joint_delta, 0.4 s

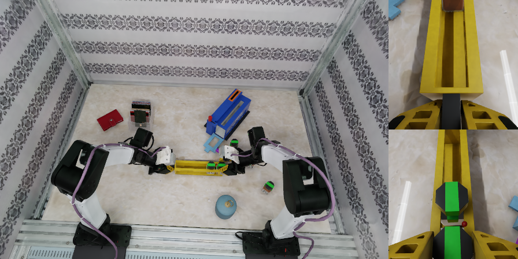R joints 10 98 49 -30 -50 -75, 274 -128 66, 0 77 -64, 100 1 2, 30. L joints -21 103 45 -8 46 61, 273 79 30, 2 -76 -65, -100 0 -2, 12. Camera -121 -27 954, 53 2 -85, 5 -100 1

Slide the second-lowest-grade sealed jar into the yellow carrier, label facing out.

R535513497558465535470 L500500500500500499488
